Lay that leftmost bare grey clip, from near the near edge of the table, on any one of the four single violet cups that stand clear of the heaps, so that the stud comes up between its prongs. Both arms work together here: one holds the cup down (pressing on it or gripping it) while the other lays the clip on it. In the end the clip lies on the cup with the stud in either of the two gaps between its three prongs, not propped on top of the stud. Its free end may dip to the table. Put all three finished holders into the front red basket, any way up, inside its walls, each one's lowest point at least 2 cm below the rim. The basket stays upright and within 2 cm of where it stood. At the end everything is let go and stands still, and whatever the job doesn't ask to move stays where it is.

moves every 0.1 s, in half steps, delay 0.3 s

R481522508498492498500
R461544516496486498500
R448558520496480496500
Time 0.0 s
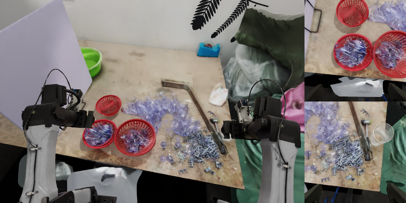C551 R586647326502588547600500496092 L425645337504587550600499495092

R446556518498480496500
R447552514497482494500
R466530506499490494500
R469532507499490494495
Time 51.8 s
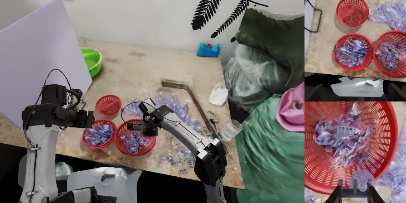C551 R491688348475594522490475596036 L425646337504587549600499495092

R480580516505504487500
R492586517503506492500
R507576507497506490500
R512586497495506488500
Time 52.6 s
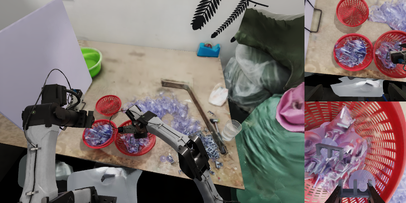C551 R480704354480593531489467594036 L425646337504587549600499495092

R512526497497502494525
R512528495495502494513
R514528495495502494500
R512526495495502494500
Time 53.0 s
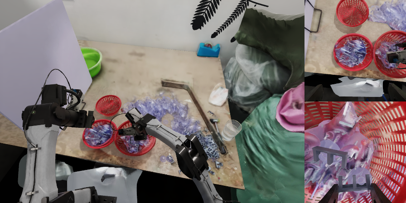C551 R480708354482594530488468594059 L425646337504587549600499495092

R512524495495502494500
R515496490495498494500
R517470486493496493500
R524430479493488495500
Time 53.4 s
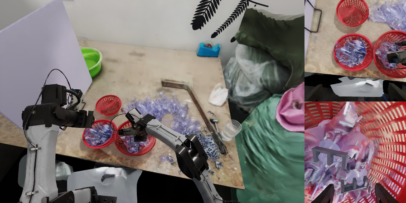C551 R480708353482594529488468594059 L425646337504587549600499495092

R520388484500482502500
R535394474501480506500
R549402469503480510500
R559426464501482510500
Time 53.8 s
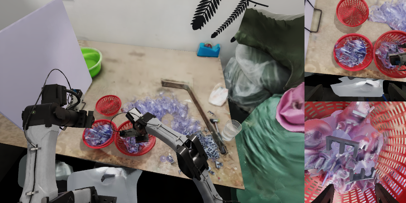C551 R484703348487597522482476595059 L425646337504587549600499495092

R576462458496482504505
R580488455494484501505
R578496454494484501500
R576498454496484502500
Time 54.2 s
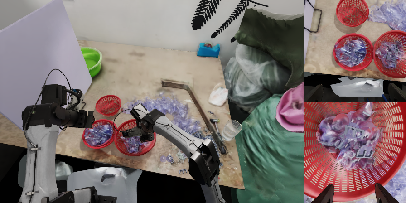C551 R491692343482596523476473593061 L425646337504587549600499495092

R578498454496484504500
R576500456496484502500
R574512458494482503500
R570526460494482503500
